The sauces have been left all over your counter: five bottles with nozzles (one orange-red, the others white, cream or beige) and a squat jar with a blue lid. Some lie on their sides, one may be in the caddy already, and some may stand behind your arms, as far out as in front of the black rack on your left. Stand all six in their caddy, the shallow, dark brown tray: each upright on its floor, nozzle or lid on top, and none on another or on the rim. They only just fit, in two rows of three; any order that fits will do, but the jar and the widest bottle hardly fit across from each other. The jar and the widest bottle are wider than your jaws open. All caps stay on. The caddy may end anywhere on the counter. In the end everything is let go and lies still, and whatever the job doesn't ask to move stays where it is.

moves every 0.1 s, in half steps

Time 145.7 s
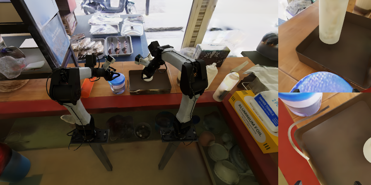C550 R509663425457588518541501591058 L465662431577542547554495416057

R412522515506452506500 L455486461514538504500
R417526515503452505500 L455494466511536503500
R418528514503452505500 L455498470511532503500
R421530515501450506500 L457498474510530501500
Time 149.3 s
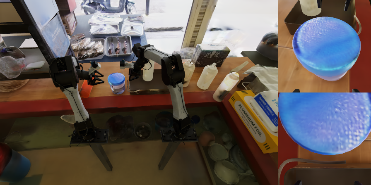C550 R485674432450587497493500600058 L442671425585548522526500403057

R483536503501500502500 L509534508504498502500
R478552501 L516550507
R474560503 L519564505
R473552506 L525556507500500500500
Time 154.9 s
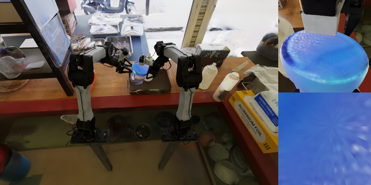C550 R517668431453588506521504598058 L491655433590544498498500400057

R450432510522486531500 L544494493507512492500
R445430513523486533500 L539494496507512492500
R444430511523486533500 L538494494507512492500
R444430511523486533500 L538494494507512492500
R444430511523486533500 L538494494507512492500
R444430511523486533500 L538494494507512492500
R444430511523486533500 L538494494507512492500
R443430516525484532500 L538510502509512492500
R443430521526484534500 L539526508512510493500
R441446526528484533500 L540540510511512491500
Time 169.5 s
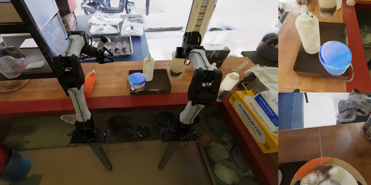C550 R571637453502559581600501497058 L462634433586547516519500402057

R437390515529488498490
R420404513524486498490
R411408514523486501490
R440408516526492501490
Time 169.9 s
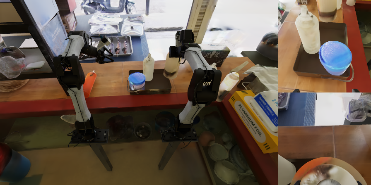C550 R558636453494561579600500507058 L462634433586547516519500402057

R452416516524496502490
R461418517526500501490
R461420517526500501490
R461416517529498502490
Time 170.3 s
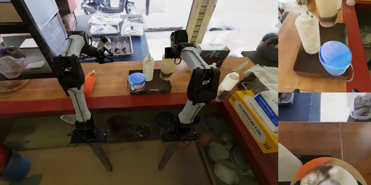C550 R551638452492564576600500510058 L462634433586547516519500402057

R467416519527498503490
R474418519527498503490
R480420521527500503490
R480420521527500503490
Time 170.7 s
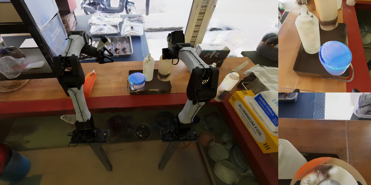C550 R548640452491566575599500512058 L462634433586547516519500402057

R479416519529500502490
R479418519527498503490
R477420520527498503490
R481420520528500505490
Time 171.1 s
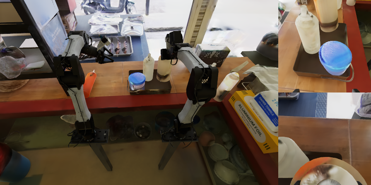C550 R546641452490567574599500514059 L462634433586547516519500402057

R487416521528500505490
R491412521530502504490
R493412520530502504490
R491412521530502504490
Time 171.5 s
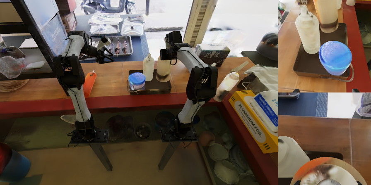C550 R545641452490567574599500514059 L462634433586547516519500402057

R491412521530502504490
R493416520528500505490
R495428516525500504490
R500446512520500503490
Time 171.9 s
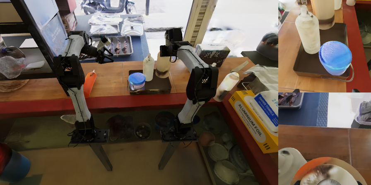C550 R544634454489561579599500513059 L462634433586547516519500402057

R500466504513500502490
R502476499508500502490
R501484497
R501490497
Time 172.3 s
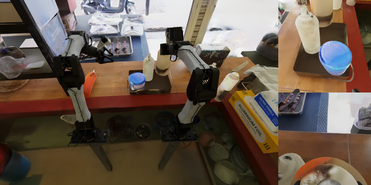C550 R544631455489557581599500513059 L462634433586547516519500402057

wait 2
R500506500
R500506500
R500506500
R500506500
R500506500
R500506500
R498506501
R500506500
R500506500
R500506500
R500506500
R497512506502500499490
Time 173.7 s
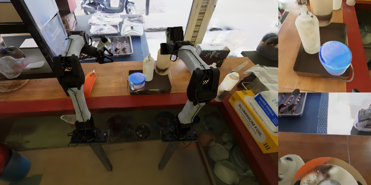C550 R544630455489556582599500513059 L462634433586547516519500402057

R495518512506500499490
R493534513506500499490
R490546510
R491544508
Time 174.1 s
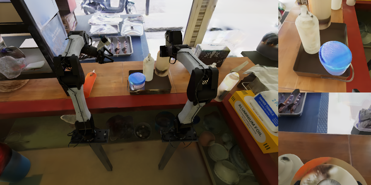C550 R544636456489555582599500513059 L462634433586547516519500402057

R490536506
R492538507
R495546507
R501556518
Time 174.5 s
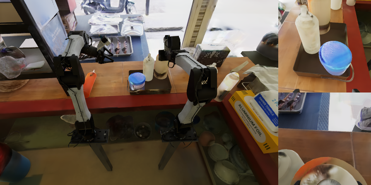C550 R543642456488555583599500514059 L462634433586547516519500402057

R505556529502500499490
R503540530
R505540536
R509542532
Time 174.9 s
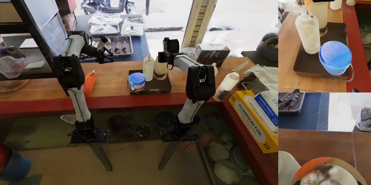C550 R543647459489554584599500513059 L462634433586547516519500402057

R509546532
R508544526
R502544515
R500542509
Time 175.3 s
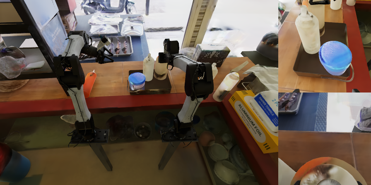C550 R544651463489553584599501512059 L462634433586547516519500402057

R498542505
R501542506
R501542506496496498490
R501542506496496498490
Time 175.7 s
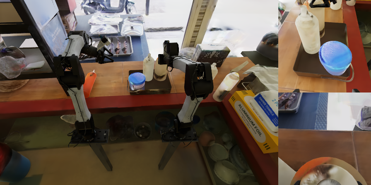C550 R544654463489553584599501513059 L462634433586547516519500402057

R501536506496496498490
R500532504
R500526504
R500524504
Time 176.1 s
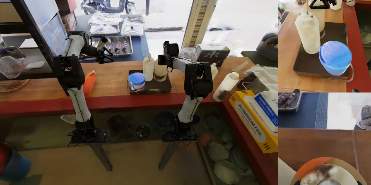C550 R544655463488554584599501513059 L462634433586547516519500402057

R500524504
R500524504
R499522503
R501520502
R501520502
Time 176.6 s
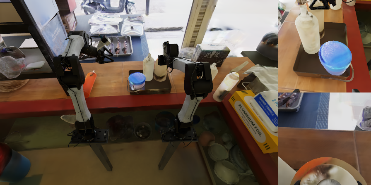C550 R544655463487553584599500515059 L462634433586547516519500402057

R503518501
R503518498
R505518497495502498490
R504518495495502498490
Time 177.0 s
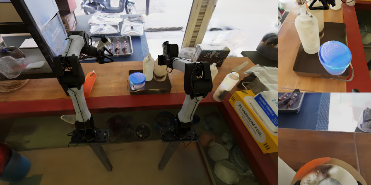C550 R544656464487552584599500515059 L462634433586547516519500402057

R504518495495502498490
R503518494493502499490
R503516494492502498490
R503516494492502498490
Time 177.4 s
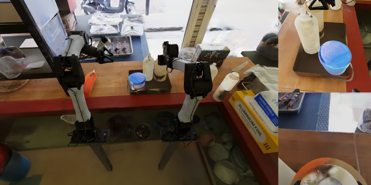C550 R544656464487552585599500515058 L462634433586547516519500402057

R503516494492502498522
R503516494493502499522
R503516494493502499520
R500516488490500499500
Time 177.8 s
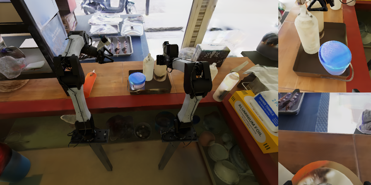C550 R544656465487551585599500515079 L462634433586547516519500402057

R499516487490500499500
R500516488490500499500
R502510476487500498500 L486512508499490507500
R503504464485500497500 L473522517499480514500
R506486446485500497500 L454534517495466524500
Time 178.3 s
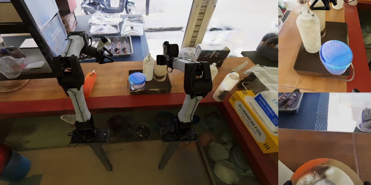C550 R544656463488553584599500514079 L461635433585549519523500403057

R506470433487500498500 L436544518493456532500
R504454426493498499500 L428552515490452535500
R502444426 L426554516487452535500
R498446423505494502500 L426558515485450534500
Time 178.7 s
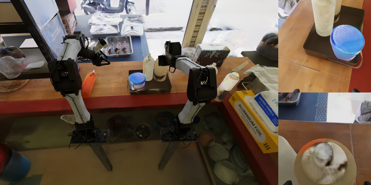C550 R546650453489558581599499514079 L453640433573560533541499409057

R490452421507492501500 L423560514483450535500
R482462419508488502500 L422560512482450533500
R473464419508484502500 L421556510482450533500
R468466419508482502500 L420556509481450531500
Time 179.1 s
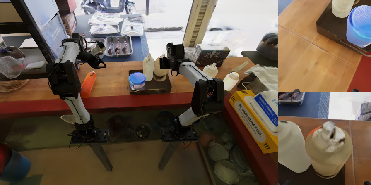C550 R546646441487556582599499516079 L444647432556572540559498420057

R465468418508482502500 L419556507478448531500
R464468419509480504500 L418554505478448531500
R464470419509480504500 L417552503477448529500
R465470421509480504500 L418552501476450527537
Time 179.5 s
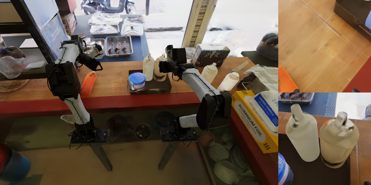C550 R542642428481554582597500522079 L436653432539582542575497434066

R462470420509480504500 L418550498476450527537
R464472419509480504500 L420554497473450525519
R465474418508480502500 L422558496472452523500
R470476427508482502500 L422562496468452520500
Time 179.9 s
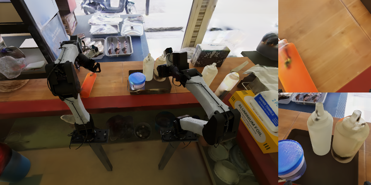C550 R537637416473550582595500532079 L427657432524589540587499451094

R472478435506484503500 L422566496465452520500
R482488460505490504500 L424562495464452518500
R490494478504496502500 L425554494468454516500
R496498493 L439542493476464514500
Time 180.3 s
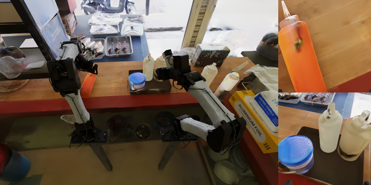C550 R535636410469549581593499536079 L419664432513594531595497470094

R495496496 L445538492476468514500
R495492496505498504500 L450536494477472513500
R494492497505498504500 L451536495476472511500
R495490498505498504500 L454538492478474510500
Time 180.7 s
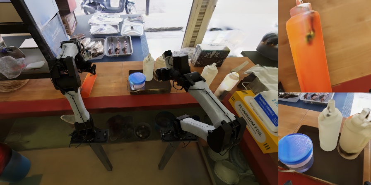C550 R535636409469550581593499536079 L415666432508597525598497481094

R495488498505498504500 L462532489481480511500
R496490500 L467528491483484510500
R497490502 L467526494484484509500
R497494502 L464530497484484509500
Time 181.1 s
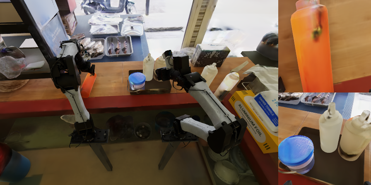C550 R535635409468548582593500536079 L413667432506598521599497486094

R497496502 L460532495483484510500
L465532495483486510500
L471526493487488510500
L475522493489492509500
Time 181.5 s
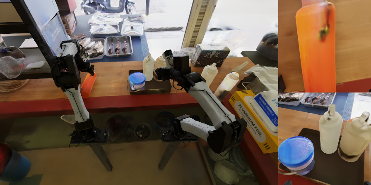C550 R535635410468547582593500536079 L411669432505598518600497491094

L477520492489494509500
L477520492489494509500
L477520492489494509500
L480520493491496508500
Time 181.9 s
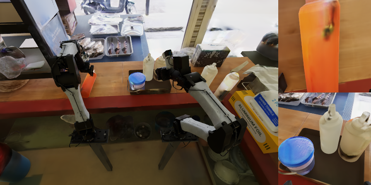C550 R535635410468547582593500536079 L410670432503599516600498493094

L488512495494498506500
L494504497
hold
hold
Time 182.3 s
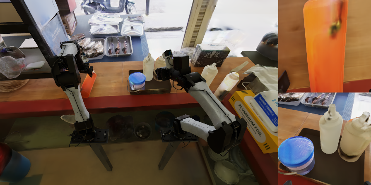C550 R535635410468547582593500536079 L408672431500599514600500494094

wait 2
L501510506504500500500
L498522513
L500544512
L500560512504498500500
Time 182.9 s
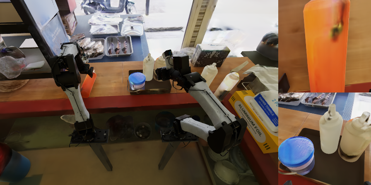C550 R535635410468547582593500536079 L408673432500599514600501494094

L500572509
L501570513
L500550516
L499542519504500500500
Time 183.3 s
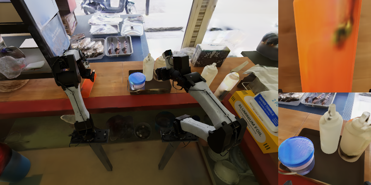C550 R535635410468547582593500536079 L408684431500599513600500495094

L499538519
L502540515
L503540510
L506534506
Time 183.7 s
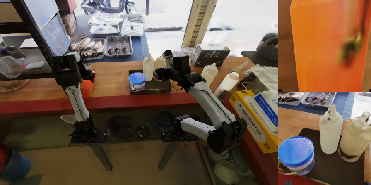C550 R535635410468547582593500536079 L408689433500599514600500495094

L505530504
L505528504
L506530503
L506530503499500498500
